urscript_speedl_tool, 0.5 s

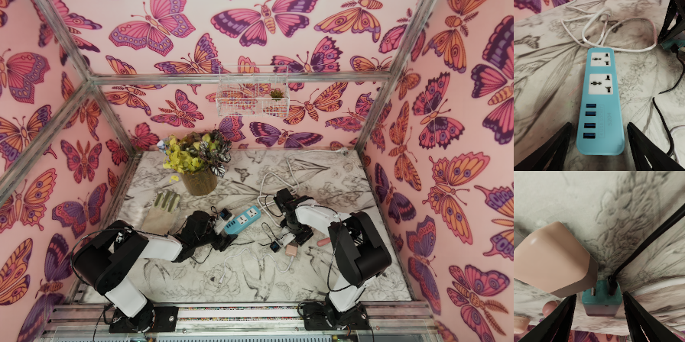R 148 866 394, 17 98 12, -63 1 77, 63. L -116 866 413, 62 61 50, 63 0 -77, 76. Camera 888, -1 77 63, 100 1 0

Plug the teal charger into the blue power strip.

speedl(in_tool([0.000, -0.001, 0.001, 0.00, 0.00, 0.00]), a=5) # right
rq_move(81) # right
speedl(in_tool([-0.001, 0.000, 0.000, 0.00, 0.00, 0.00]), a=5) # left
rq_move(52) # left
